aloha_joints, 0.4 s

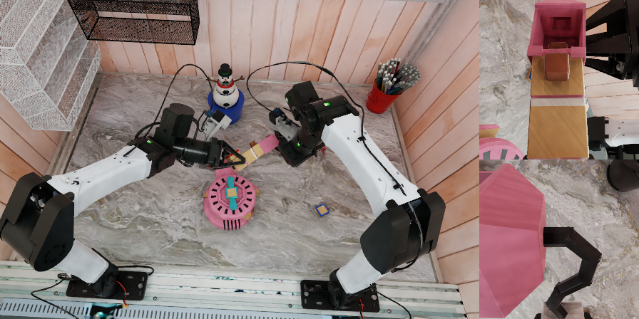R joints 23 95 90 -73 -2 -16, 315 -164 178, 17 12 -98, 63 -78 2, 23. L joints -31 91 60 -4 53 -41, 283 -23 202, 1 -94 -35, -33 -33 88, 31. Camera -91 -30 853, 50 1 -86, 4 -100 2
[-0.537, 1.591, 1.053, -0.069, 0.926, -0.723, 0.34, 0.404, 1.666, 1.575, -1.274, -0.038, -0.276, 0.25]

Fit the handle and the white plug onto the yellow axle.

[-0.538, 1.594, 1.058, -0.017, 0.909, -0.718, 0.20, 0.484, 1.624, 1.532, -1.271, -0.080, -0.248, 0.11]
